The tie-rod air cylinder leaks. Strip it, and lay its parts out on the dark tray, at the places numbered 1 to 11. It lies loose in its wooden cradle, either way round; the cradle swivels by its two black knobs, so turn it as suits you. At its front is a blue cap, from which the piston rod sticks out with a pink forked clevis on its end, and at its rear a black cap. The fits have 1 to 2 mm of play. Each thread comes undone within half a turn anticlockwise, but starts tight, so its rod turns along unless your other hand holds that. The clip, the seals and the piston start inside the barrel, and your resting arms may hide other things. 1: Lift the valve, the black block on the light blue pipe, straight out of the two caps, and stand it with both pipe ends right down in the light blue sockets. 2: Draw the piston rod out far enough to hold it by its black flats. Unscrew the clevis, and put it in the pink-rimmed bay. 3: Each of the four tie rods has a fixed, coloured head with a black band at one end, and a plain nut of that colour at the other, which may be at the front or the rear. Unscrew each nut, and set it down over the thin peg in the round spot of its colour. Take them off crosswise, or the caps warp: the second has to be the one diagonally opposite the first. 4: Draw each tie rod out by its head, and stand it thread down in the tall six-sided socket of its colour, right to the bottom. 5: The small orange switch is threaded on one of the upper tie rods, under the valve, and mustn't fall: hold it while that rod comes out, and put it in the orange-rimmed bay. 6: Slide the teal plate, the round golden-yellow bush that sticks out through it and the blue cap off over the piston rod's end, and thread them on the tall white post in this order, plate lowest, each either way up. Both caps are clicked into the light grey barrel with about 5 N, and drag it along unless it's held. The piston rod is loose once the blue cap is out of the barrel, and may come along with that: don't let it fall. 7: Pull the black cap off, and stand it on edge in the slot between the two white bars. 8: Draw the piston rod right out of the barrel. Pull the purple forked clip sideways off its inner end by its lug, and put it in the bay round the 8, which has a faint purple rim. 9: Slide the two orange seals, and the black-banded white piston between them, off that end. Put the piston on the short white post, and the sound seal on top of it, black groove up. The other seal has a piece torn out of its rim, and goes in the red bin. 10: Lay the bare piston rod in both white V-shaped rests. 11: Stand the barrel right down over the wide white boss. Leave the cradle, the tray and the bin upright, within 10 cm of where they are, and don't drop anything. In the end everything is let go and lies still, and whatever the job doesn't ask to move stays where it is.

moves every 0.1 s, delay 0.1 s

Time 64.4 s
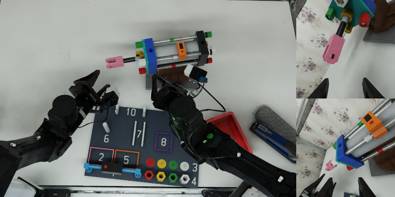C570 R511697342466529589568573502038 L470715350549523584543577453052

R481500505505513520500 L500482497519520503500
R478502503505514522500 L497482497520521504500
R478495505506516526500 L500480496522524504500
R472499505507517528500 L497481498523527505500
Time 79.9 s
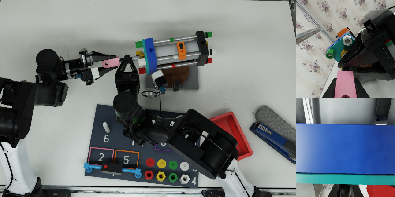C570 R489707363501500600504600500014 L481708360599497517515556418024

R503499500 L500499499424503484490
R503499500 L500499499424503484490
R503499500 L500499499424503485490
R503499500 L500500499425503485490
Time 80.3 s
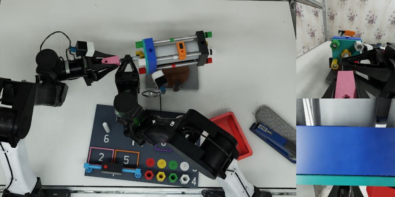C570 R489707363500500600504600500014 L481708360599497516515484403024

R502499500 L500499500425503485490
R502499501 L500499500425503485490
R502499501 L500499500425502485490
L500499500425502485490
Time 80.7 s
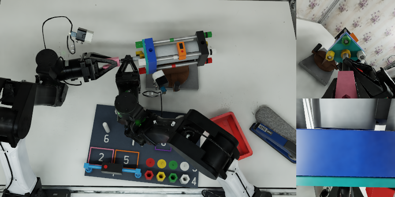C570 R489707363500500600504600500014 L481708360599497515507421439024

L500499500425503485490
L500499500446502489490
L500499500467501493490
L500499500484500497490
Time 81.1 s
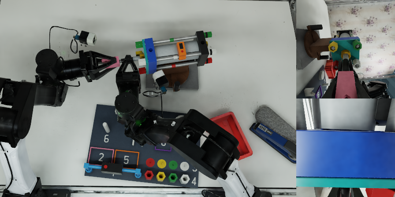C570 R490707363500500600504600500014 L481708360599497516497400499024

L500499500493500498490
L500499500497500499490
L497499499
L494500499502500500490
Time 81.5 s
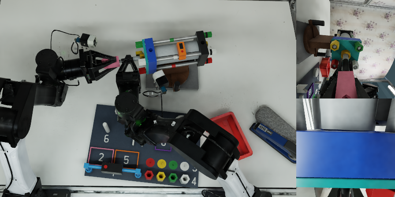C570 R490707363500500600504600500014 L480708360599497516495401510024

L492500498503500501490
L491500497504500501490
L489500497505500501490
L488500497505499501490
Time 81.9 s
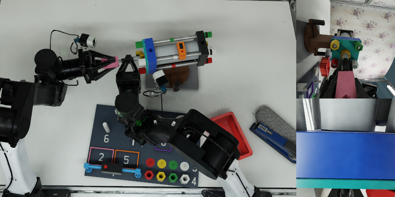C570 R490707363500500600504600500014 L480708360599497515495401511024

L489500497505499501490
L489500497505499501490
L492500498504499501490
L496500498504500501490
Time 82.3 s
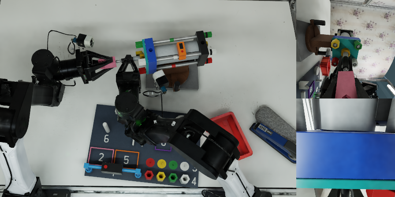C570 R490707363500500600504600500014 L478708359599497515495401510024

L497500498504500500490
L497500498504500500490
L497500498503499500490
L498502499
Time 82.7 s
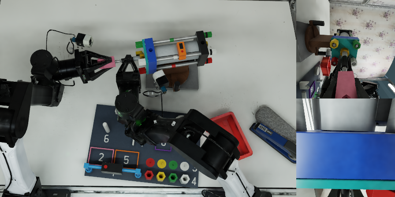C570 R490707363500500600504600500014 L477708359599496515495400507024

L500502499
hold
hold
R499499500500500500517
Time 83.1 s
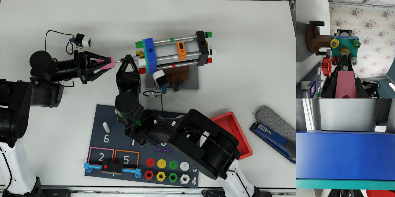C570 R490707363500500600504600500014 L477708359599496516495400506024

R500499500500500500517
R499500500500500500515
R495499496
R495499496
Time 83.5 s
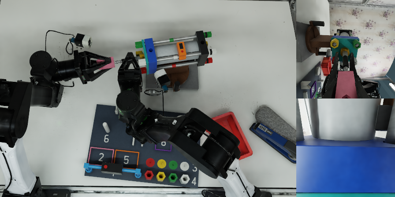C570 R491707364501500600504600499029 L477708359599496516495400506024

R495499496
R496499491 L499501500
R495499485 L497501499
R496499479 L498496499
R499500476 L498492500
R502500470 L498491500
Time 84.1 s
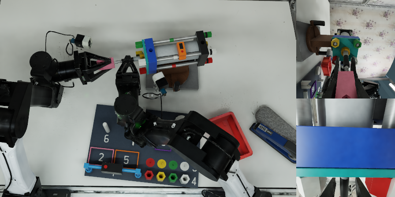C570 R489707361500501600505600499029 L477708359599496516495400506024

R503500464 L498493501
R508498470500496502500 L498497501
R513497479499491502500 L498500501
R527494491498488503500 L504500502
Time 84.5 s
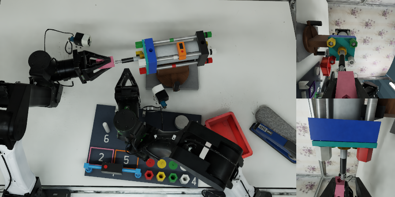C570 R490708350497502600507600498029 L477706358599496516495400505024

R534492498498485504500 L510500503
R526494500499487504500 L511499503
R524494499500487504500 L512498504
R523496498500486503500 L512497505
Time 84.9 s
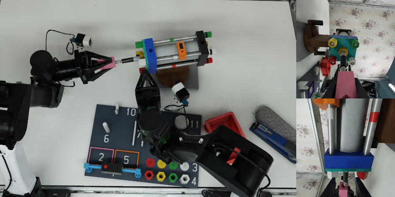C570 R503705349489504599507600497029 L478707358599497516495400507024

R531497497499485502500 L513497506
R524494499500488503500 L511497506
R522493499501487503500 L512497506
R522496498501486502500 L512498506
